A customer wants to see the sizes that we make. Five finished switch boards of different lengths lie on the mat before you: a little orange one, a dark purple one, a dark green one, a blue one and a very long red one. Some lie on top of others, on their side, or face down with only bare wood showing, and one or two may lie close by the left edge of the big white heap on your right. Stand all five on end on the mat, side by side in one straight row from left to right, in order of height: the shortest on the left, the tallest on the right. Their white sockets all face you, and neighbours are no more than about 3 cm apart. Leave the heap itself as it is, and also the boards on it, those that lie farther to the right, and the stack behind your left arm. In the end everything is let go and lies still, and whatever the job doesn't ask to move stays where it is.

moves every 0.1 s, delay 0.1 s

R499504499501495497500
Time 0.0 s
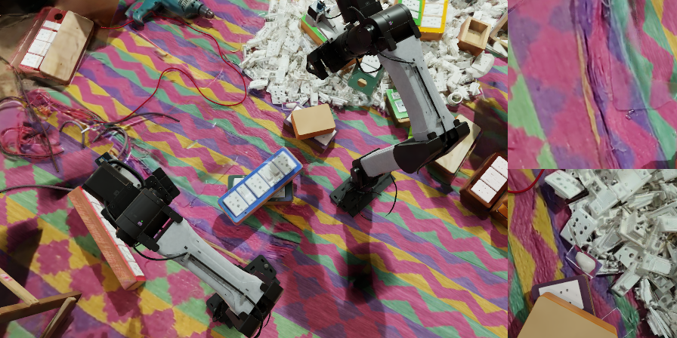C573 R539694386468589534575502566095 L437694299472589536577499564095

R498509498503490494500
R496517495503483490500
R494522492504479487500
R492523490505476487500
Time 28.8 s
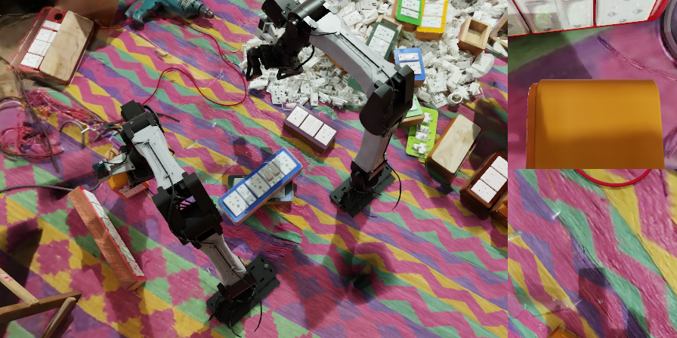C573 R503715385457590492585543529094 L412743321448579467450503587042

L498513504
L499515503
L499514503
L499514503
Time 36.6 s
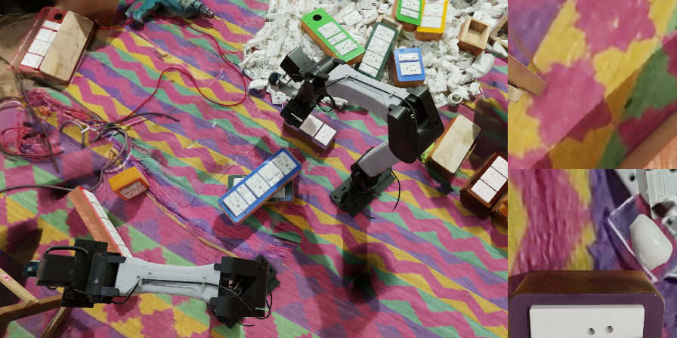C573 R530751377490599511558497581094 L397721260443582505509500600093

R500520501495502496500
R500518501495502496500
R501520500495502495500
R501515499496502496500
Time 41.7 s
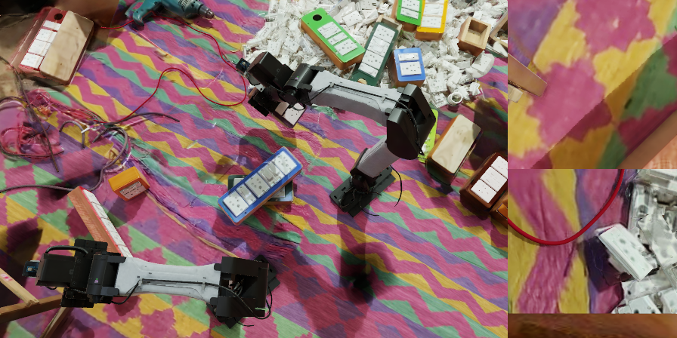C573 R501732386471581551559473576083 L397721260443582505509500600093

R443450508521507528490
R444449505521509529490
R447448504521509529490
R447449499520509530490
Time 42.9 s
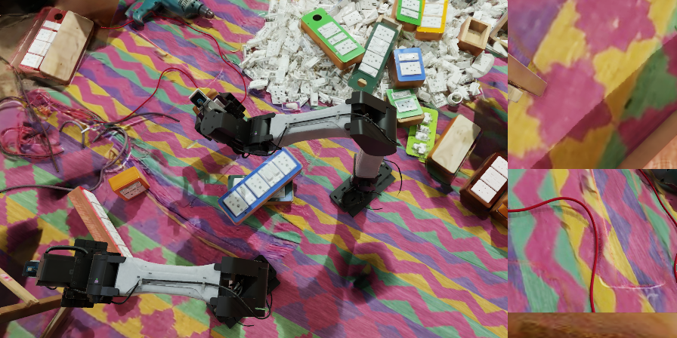C573 R464725369451543576572471563083 L397721260443582505509500600093

R470453486509508530490
R471455484508508530490
R471457482507509530490
R467460475507509531490
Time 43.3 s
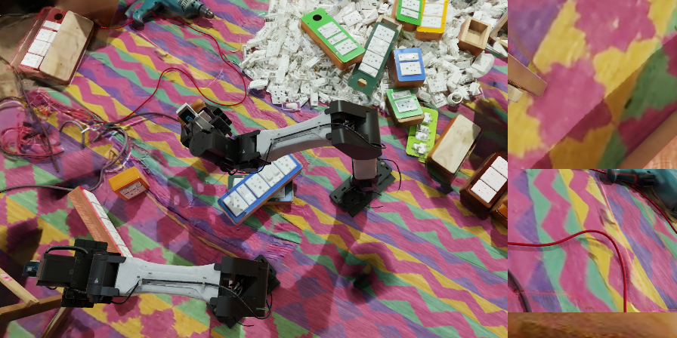C573 R454725361449530580577474559083 L397721260443582505509500600093

R474462478505507528490
R477466478504507527490
R478467480503508528490
R474470476503508528490
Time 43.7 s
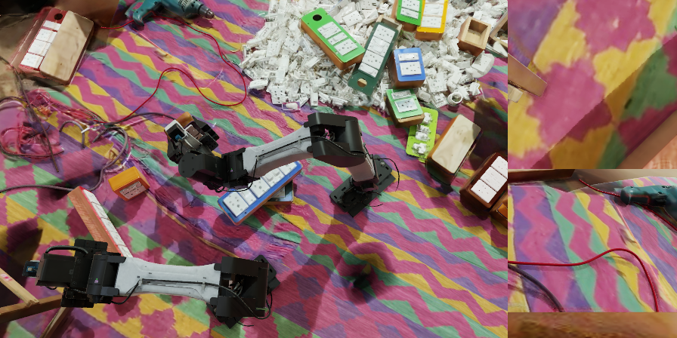C573 R446726353447521582580479556083 L397721260443582505509500600093

R479472478503507526490
R484474480502506524490
R488473486501507523490
R489473489500507522490
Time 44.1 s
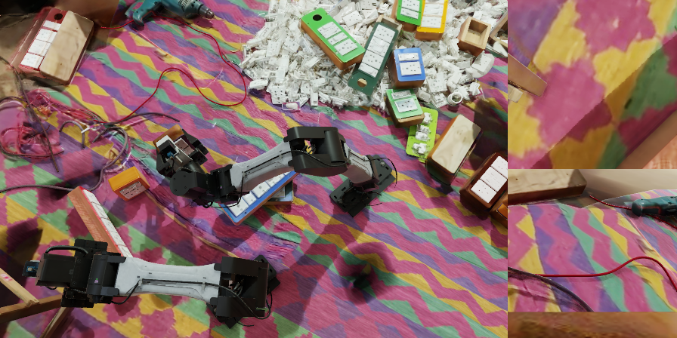C573 R441729346447515584582482555083 L397721260443582505509500600093

R490474489500506521490
R493475489500505519490
R494476490500504518490
R495475492499504517490
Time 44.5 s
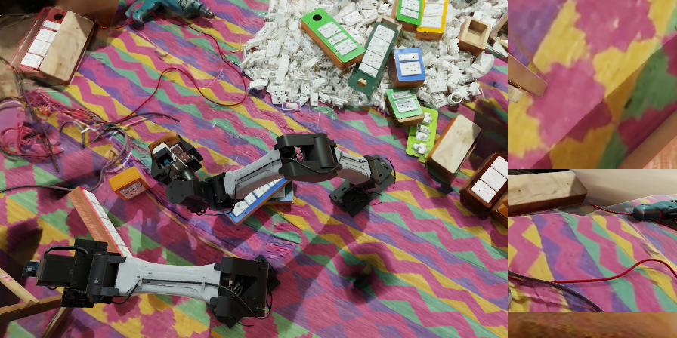C573 R438731343448511585584485553083 L397721260443582505509500600093

R495474492499504517490
R495475492499504517490
R494476491498503517490
R496476493498503516490
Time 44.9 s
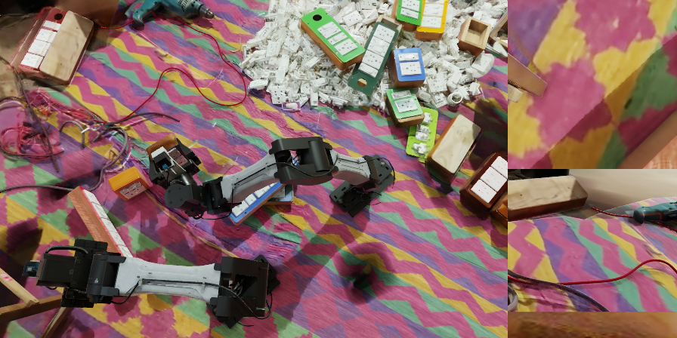C573 R437732342449509586585487552083 L397721260443582505509500600093

R497475495498502515490
R499473497498503515490
R499473498498502515490
R499474498498502515490
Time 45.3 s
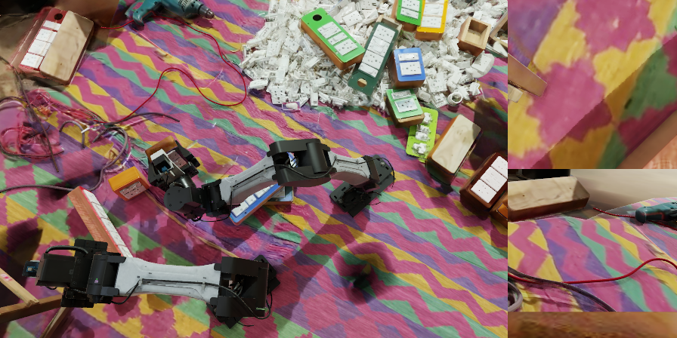C573 R436732341449509586585488551083 L397721260443582505509500600093

R499474497498502515490
R499476497498502514490
R499479497498501512490
R499485498498500509490
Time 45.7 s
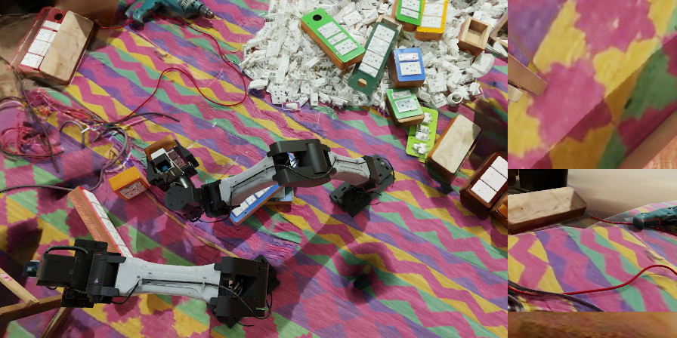C573 R436728341450505587586494550083 L397721260443582505509500600093

R499490500499500506490
R499493501499500504490
R499494501499500503490
R499497500
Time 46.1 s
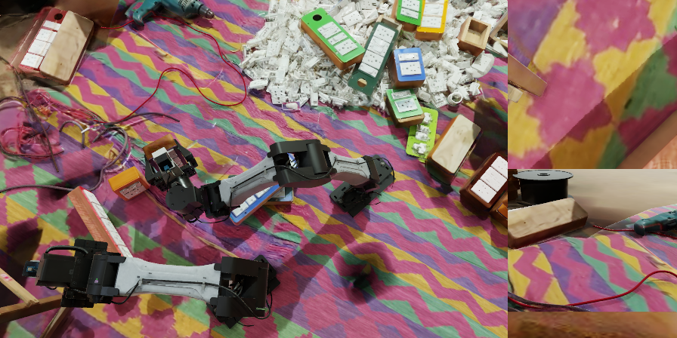C573 R436726340451504587587498549083 L397721260443582505509500600093

R499498500
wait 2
R498501499
R496503498
R494505497
R494508496
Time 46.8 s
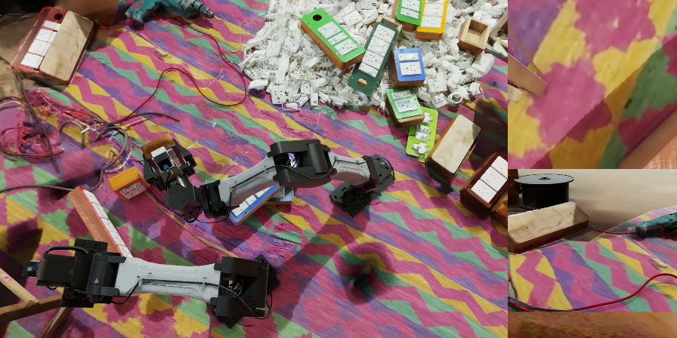C573 R435724340451503587587501549083 L397721260443582505509500600093

R494515495
R494521495501499496490
R493524494501499496490
R493523494501499496490
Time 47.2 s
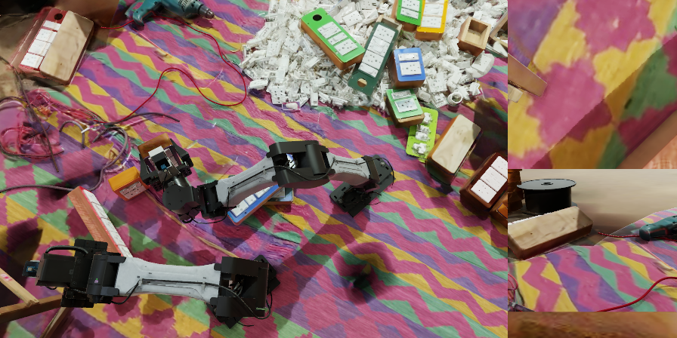C573 R434725340451503587587501549083 L397721260443582505509500600093

R493520494
R494518494
R495518494
R495520495
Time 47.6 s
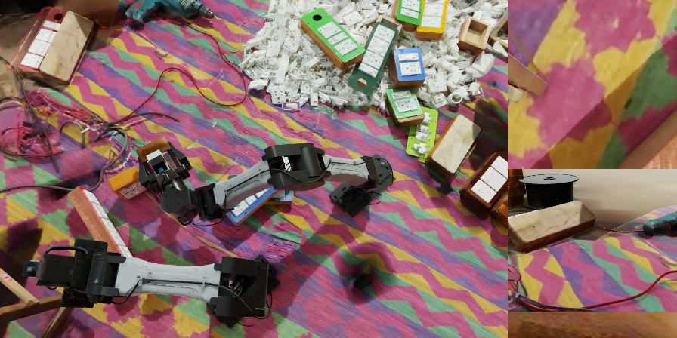C573 R432727339450503587587501550083 L397721260443582505509500600093

R495521495
R495521495
R497521496
R498520496
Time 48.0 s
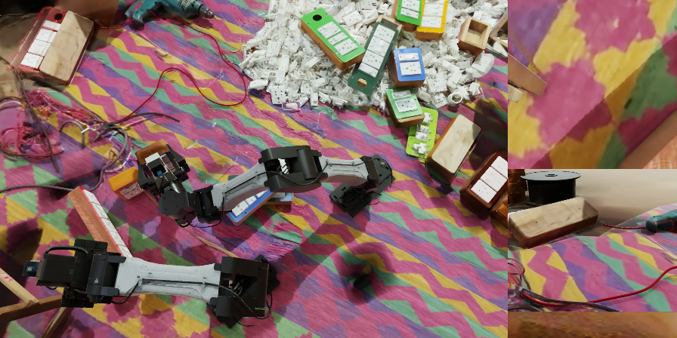C573 R431730338450503587587500550083 L397721260443582505509500600093

R499520497
R499519497
R500520498
R500521498
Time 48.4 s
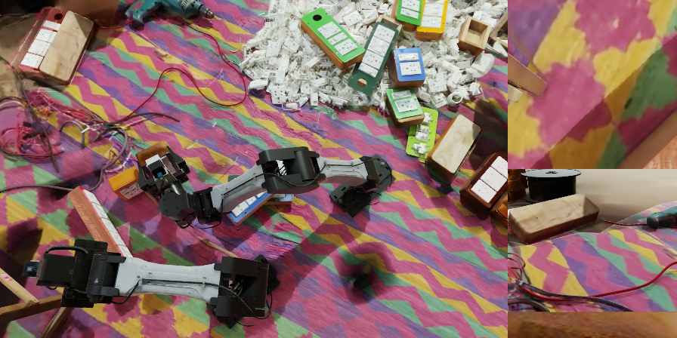C573 R430732338450503587587500550083 L397721260443582505509500600093

R500520498
R500519498
R500517498
R501515498
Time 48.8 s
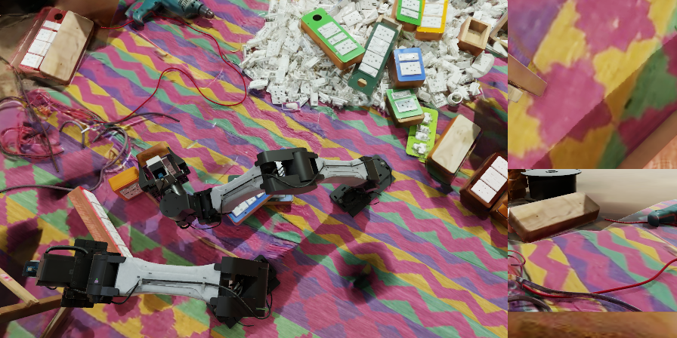C573 R430733338450503587587501550083 L397721260443582505509500600093

R501515498
R501515498
R501514498
R500514498500499497490
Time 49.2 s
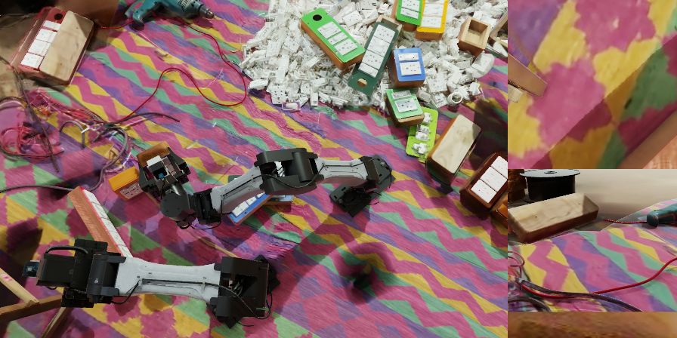C573 R430733338451502587587502549083 L397721260443582505509500600093

R500514498500499496490
R499514498500499496490
R499514498500499496490
R499513498500499496490
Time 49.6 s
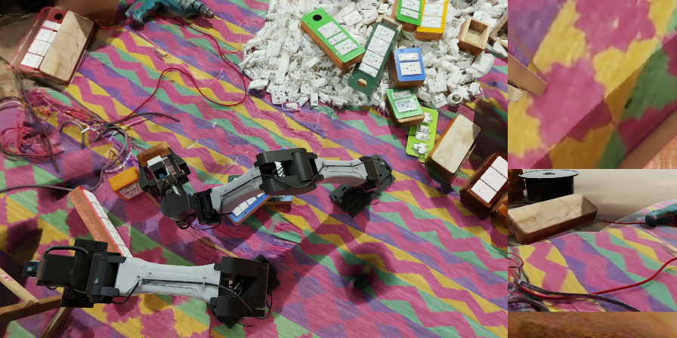C573 R431733338451502587587502549083 L397721260443582505509500600093

R500513498500499496490
R500513498500499496490
R500513498500499496514
R500513498500499496513
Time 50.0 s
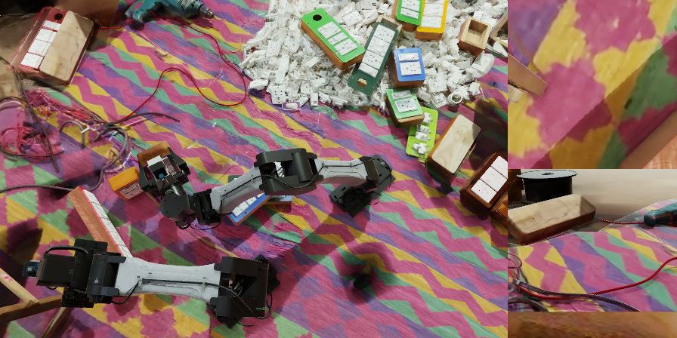C573 R431733338452502587588502548083 L397721260443582505509500600093

R500513499501499496512
R500504500501499496500
R501492503
R501489504
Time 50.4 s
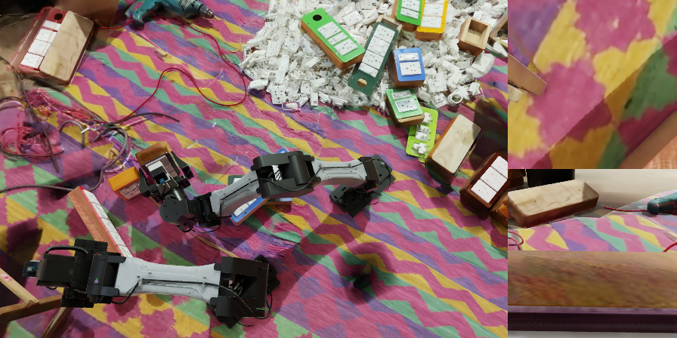C573 R430739336451504587587500549094 L397721260443582505509500600093

R501483504501500498500
R502477504502500496500
R502465503502500496500
R502451503502500497500
